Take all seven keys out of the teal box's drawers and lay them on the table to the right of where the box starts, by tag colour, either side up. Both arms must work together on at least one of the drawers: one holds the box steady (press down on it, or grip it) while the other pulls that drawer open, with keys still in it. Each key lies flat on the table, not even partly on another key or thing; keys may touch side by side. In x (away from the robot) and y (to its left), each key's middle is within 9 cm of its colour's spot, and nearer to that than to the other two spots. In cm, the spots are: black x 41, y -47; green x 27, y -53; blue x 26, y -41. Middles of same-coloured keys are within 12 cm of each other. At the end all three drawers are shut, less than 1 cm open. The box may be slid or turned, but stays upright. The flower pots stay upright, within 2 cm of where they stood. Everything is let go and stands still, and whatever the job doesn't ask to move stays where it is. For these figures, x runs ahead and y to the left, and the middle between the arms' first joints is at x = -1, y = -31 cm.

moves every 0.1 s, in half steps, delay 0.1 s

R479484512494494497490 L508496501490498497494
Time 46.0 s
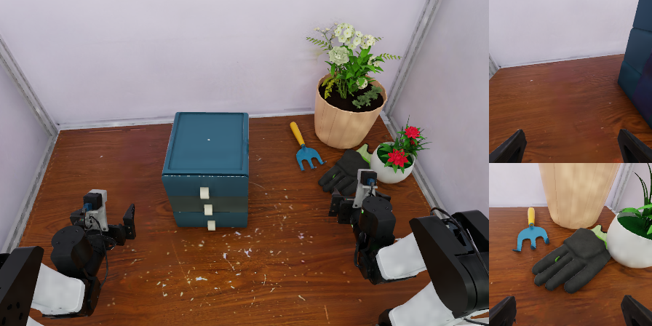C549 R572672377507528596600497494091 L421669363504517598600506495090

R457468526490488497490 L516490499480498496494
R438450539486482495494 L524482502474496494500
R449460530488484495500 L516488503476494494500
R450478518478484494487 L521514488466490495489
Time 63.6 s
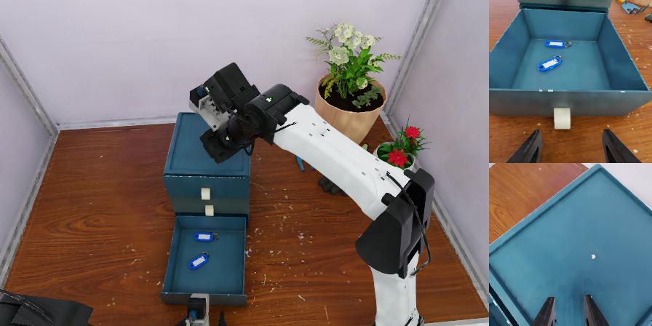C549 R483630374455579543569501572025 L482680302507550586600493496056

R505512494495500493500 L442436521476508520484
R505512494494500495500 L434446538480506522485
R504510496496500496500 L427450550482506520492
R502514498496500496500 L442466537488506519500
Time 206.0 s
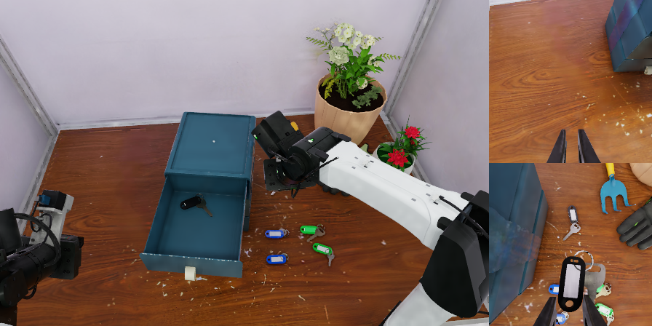C549 R524650368499585552599495509022 L420646326507570571599500490012

R527554537509498507490
R519538530509498507490
R517534532511496509490
R517534538513496511490
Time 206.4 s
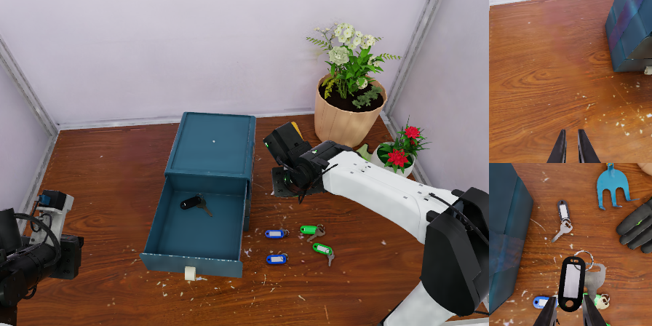C549 R530661371500586551599494509022 L420646326507570571599500490012

R531550539513498509490
R521536532511498509490
R517536532513496509490
R515544535513494509490
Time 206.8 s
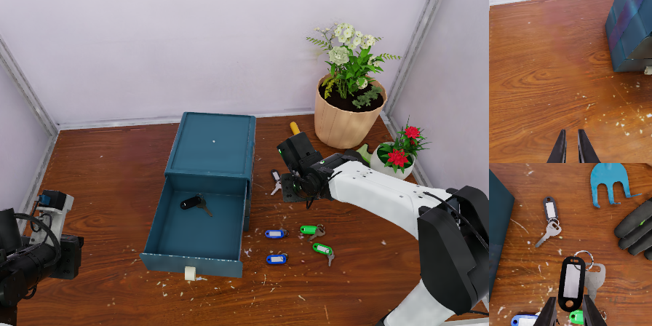C549 R536670375499585553600496509022 L420646326507570571599500490012

R525562534511494509490
R517550530509494507490
R508548527507494507490
R500540524507494509490
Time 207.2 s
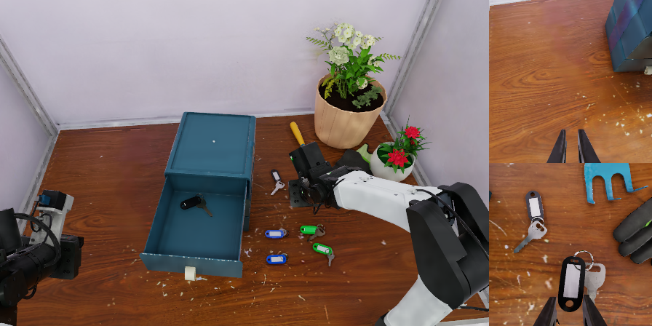C549 R541679377497584555599497510022 L420646326507570571599500490012

R502542522505494509490
R507542517503496506490
R501528512503496506490
R497522510504496504490
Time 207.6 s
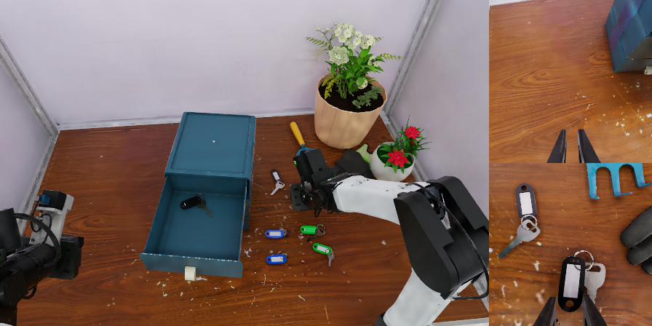C549 R542685379495583555599498512022 L420646326507570571599500490012

R495520510504498504490
R497524508
R500528504
R500526502500500504490
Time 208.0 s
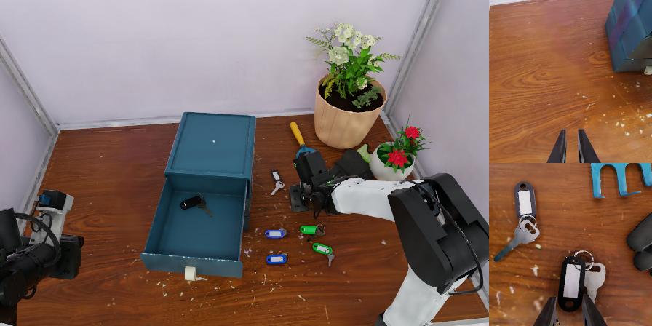C549 R541688380494583556599498513022 L420646326507570571599500490012

R500526502
R500522504
R502518502500500504516
R502512502500500504516
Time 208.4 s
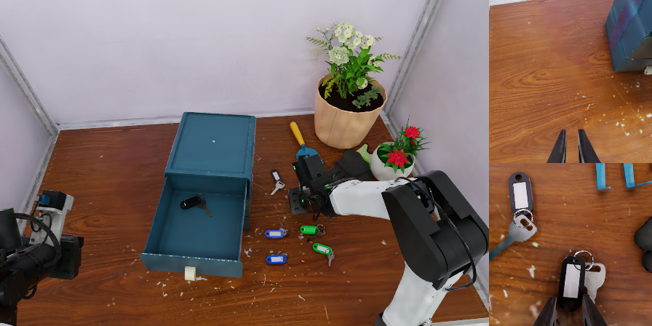C549 R541690380494583556599499513023 L420646326507570571599500490012

R502512500498500504514
R502512500
R502512500
R502510500
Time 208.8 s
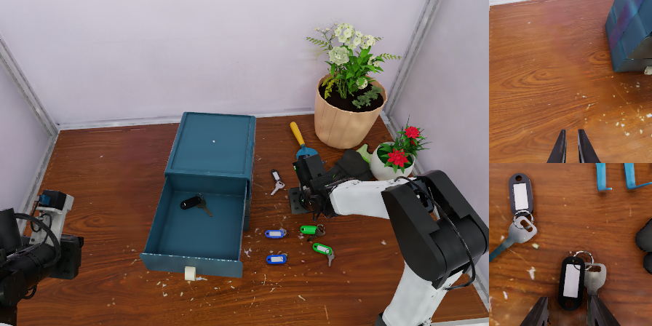C549 R541690380493583556599499513037 L420646326507570571599500490012

R502510500
R502510498
R502510498
R502510498
R502510498
R502510498
R502510498
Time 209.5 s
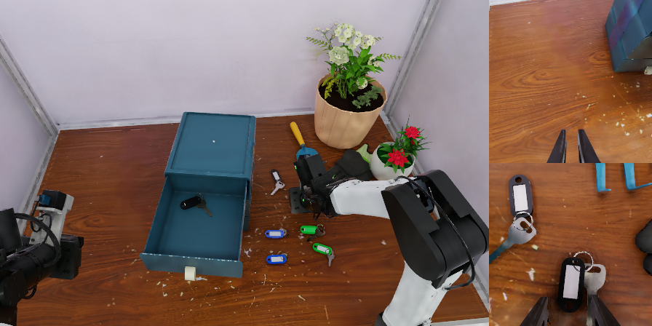C549 R541690381492583556599500513037 L420646326507570571599500490012

R500510496
R501510494
R503510492
R503510492
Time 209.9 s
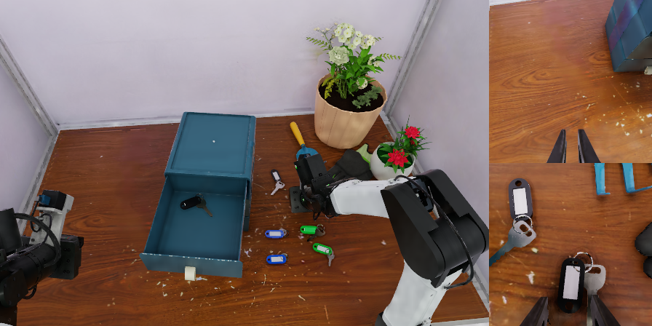C549 R541690381492582557599500513037 L420646326507570571599500490012

R503510492
R503510492
R499464492
R493416489498498500500
R487374487500496502507
R477336490506494505507
R471326487508494505509
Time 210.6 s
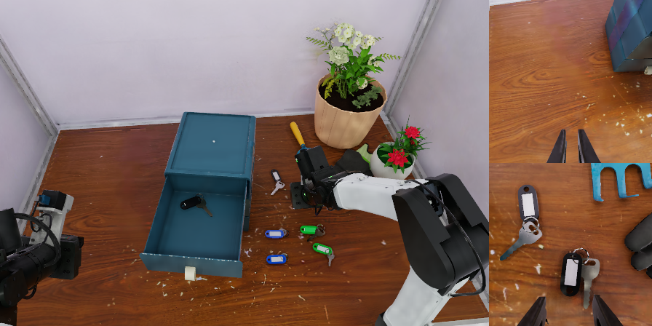C549 R541681381492583555599501514041 L420646326507570571599500490012

R468338475504492502505
R466352459500492502508
R466358451500492502506
R459360442504494504510
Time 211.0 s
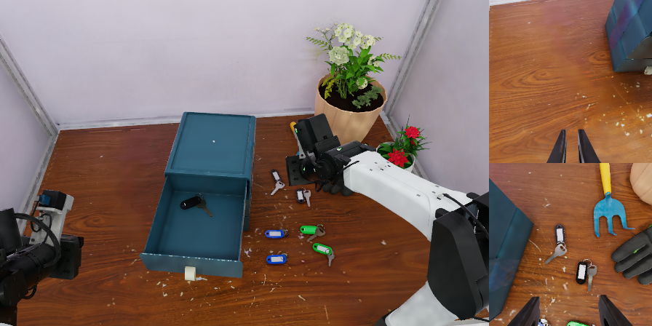C549 R535657381487580558598503519052 L420646326507570571599500490012

R451360439505494507507
R440368432509496507513
R434376432511498509509
R436400434511502509513
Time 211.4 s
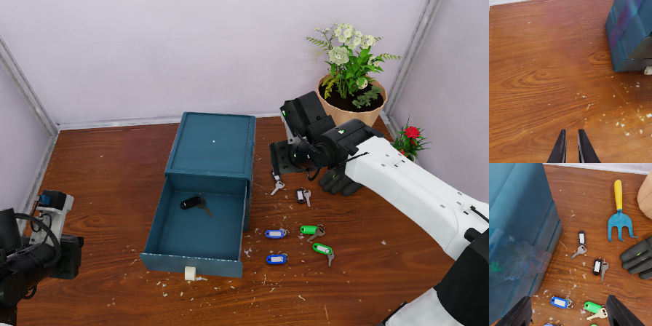C549 R523638373479578559596506526066 L420646326507570571599500490012

R443418443511504509509
R450432451511508507505
R471450469510510505500
R464460473510510505500
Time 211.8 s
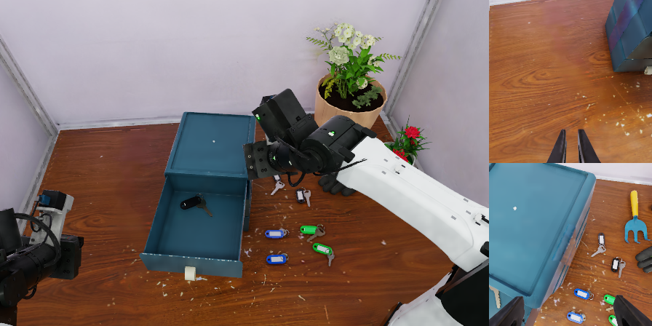C549 R511628364474575561595508530077 L420646326507570571599500490012

R454470472510510505500
R437468464511508507500
R450466473511506507500
R456472480511510507500
